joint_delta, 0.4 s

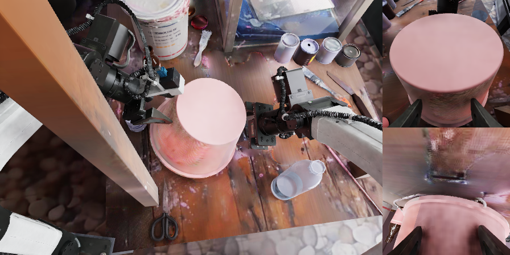R joints 22 107 67 -29 -30 106, 340 -79 59, 10 59 -80, -96 -14 -23, 70. L joints -16 95 80 -55 43 64, 319 101 187, 5 -72 -69, -100 -5 -2, 61. Camera 51 18 718, 39 5 -92, 12 -99 0

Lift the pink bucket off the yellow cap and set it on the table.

R439558577449431428500 L459624584609591453499
